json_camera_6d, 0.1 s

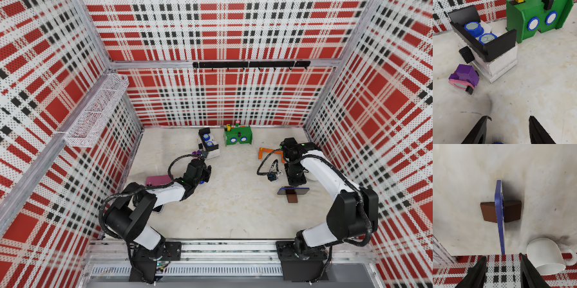R 361 174 818, 27 59 76, 1 -79 61, 34. L -58 114 917, 27 -29 92, 94 29 -19, 47. Camera 885, 0 -63 -77
{"right": {"position": [0.361, 0.174, 0.818], "rotation": [-0.964, 0.154, 0.217, 0.011, -0.793, 0.609], "gripper": 0.034}, "left": {"position": [-0.058, 0.114, 0.917], "rotation": [0.209, -0.912, -0.352, 0.940, 0.287, -0.186], "gripper": 0.047}}

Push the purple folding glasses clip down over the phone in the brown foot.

{"right": {"position": [0.358, 0.173, 0.810], "rotation": [-0.965, 0.156, 0.209, 0.006, -0.788, 0.616], "gripper": 0.034}, "left": {"position": [-0.101, 0.092, 0.941], "rotation": [0.375, -0.915, -0.151, 0.845, 0.404, -0.350], "gripper": 0.048}}
